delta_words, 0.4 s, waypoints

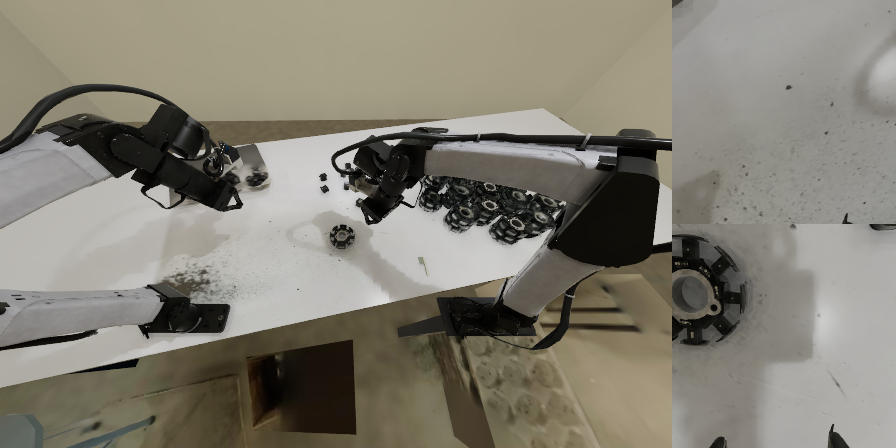R 107 454 318, -12 99 11, 73 1 69, 43. L -282 382 319, 15 93 33, 90 1 -43, 47. Camera 573, -1 84 54, 100 1 0

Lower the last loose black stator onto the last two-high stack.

R left 85 down 26 near 19 tipaway 1 ccw 3 tipright 1 close 1 L near 1 tipaway 0 open 1
